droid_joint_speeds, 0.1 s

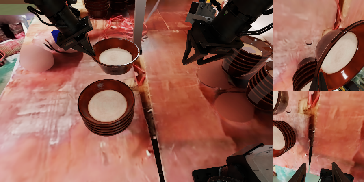R joints 16 79 87 -83 -8 11, 250 -214 242, 20 19 -96, 12 -98 -17, 44. L joints -25 119 116 -74 22 -36, 378 59 180, 3 -44 -90, 13 -89 44, 2. Camera -16 -14 465, 62 -13 -78, -13 -99 7

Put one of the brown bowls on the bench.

[0.56, 0.36, -0.20, 0.43, -0.42, 0.51, 0.54, -0.01, 0.05, -0.55, 0.62, -0.03, -0.11, 1.00]
